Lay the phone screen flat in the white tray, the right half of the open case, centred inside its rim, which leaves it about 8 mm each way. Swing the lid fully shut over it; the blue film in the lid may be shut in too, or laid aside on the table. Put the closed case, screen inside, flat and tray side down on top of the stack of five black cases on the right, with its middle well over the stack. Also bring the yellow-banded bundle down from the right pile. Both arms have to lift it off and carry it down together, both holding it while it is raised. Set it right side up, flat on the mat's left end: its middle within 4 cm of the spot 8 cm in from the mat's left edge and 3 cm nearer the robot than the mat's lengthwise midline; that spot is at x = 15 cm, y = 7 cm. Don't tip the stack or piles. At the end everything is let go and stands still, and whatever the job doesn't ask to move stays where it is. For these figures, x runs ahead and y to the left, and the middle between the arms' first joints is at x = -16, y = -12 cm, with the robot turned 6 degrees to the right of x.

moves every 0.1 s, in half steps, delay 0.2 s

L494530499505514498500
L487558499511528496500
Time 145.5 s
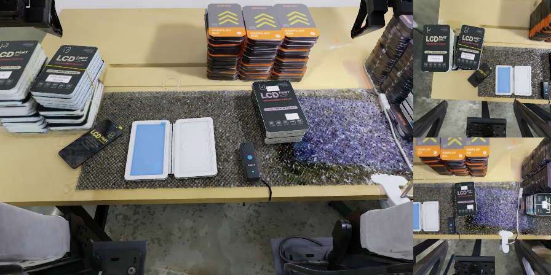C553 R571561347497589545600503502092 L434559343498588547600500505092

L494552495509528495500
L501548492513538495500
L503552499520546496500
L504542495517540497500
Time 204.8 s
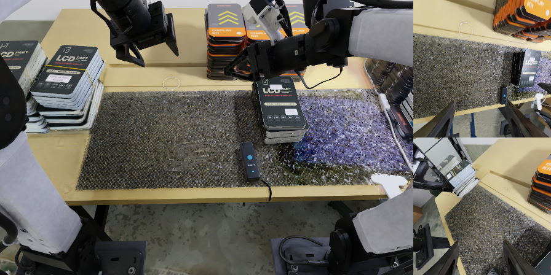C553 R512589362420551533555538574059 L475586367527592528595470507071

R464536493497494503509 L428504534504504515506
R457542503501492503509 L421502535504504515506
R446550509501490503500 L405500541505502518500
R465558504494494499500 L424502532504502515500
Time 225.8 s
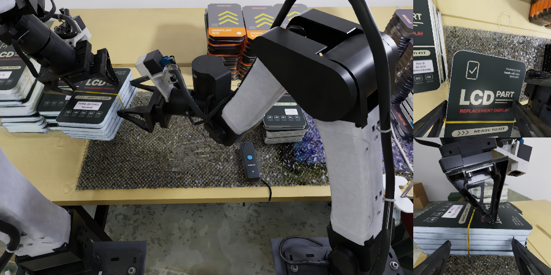C553 R460605353402506517517499599084 L445603356530592526595469501089

R494514480512496497500 L601512479500510465500
R486526487511496494500 L596520486500510465500
R481542494510496491500 L592532491499510467500
R476550500510496491500 L588540489498512466500
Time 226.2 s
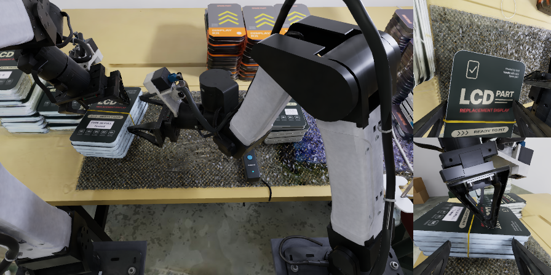C553 R463611349402511517517498599084 L449612353531592526595468502089

R471546502510496493500 L588540489495512467500
R470528504511496496500 L587524493494512464500
R465516509512496499500 L586516494496512465500
R461508513513496499500 L585510496498512466500
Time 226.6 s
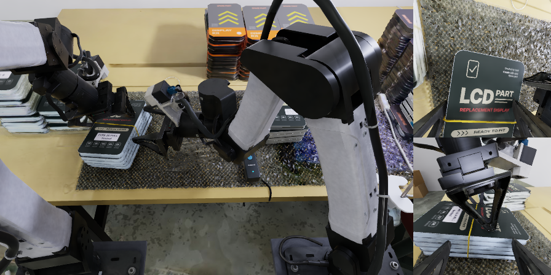C553 R464620349403517516516497599084 L449622352530592526595468502089

R461504513511498500500 L586508494496512465500
R467506509506498501500 L583504491494512464500
R471508507503498499500 L583500491494512464500
R472514505501498498500 L581504490493510466500
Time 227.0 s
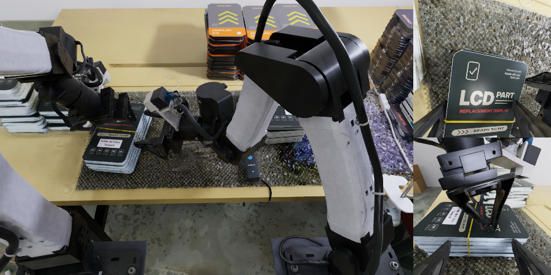C553 R463622349403518516515494599084 L449624353529592527595470502089

R472514505 L579504489493510466500
R476520505499500497500 L577504490492510468500
R479524504498500495500 L572506491493510471500
R479528502496500494500 L568508491493508473500
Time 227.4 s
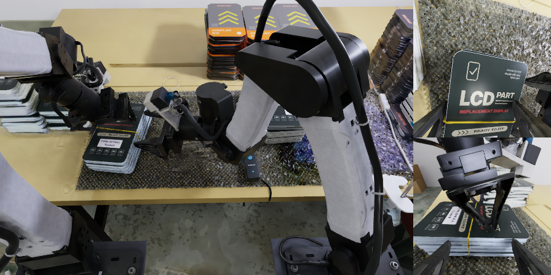C553 R463623349403519516515494599084 L449624353529592527595470502089

R481534503494502493500 L564508494494508473500
R482528501496500494500 L562506493493508473500
R479524502 L565506492493508473500
R480520500 L565506492493508473500
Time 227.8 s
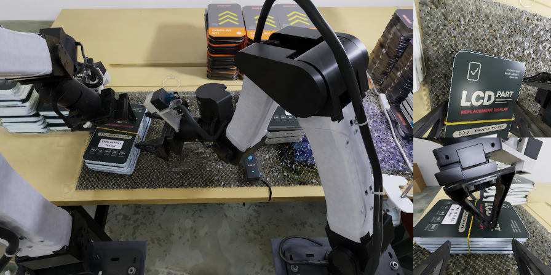C553 R464624350404521516516495599084 L449625353528592528595470502089

R479520502 L565506492493508473500
R480520500 L565506492493508473500
R480520500 L565506492493508473500
R480520500 L565506492493508473500
R480520500 L565506492493508473500
R479520502 L565506492493508473500
R482522501496500494500 L557500490495506476500
R487524501494502493500 L550494487498506479500
R490522502494502493500 L537492495500502485500
R494518504492504492500 L524490504502500490500
R499514502492504492500 L515486511504498495500
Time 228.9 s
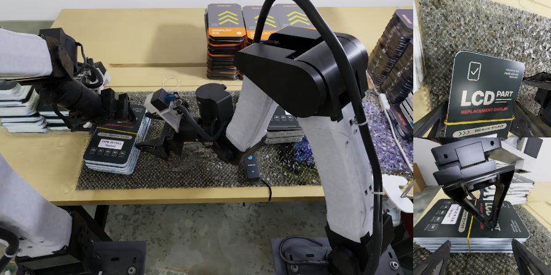C553 R464625350404522517516496599084 L449625353528591529595470502089

R500494504 L504482515504496500500
R516502498495502496500 L499480513
R533514491492502492500 L493476510501496498500
R550498485492500488500 L492446503
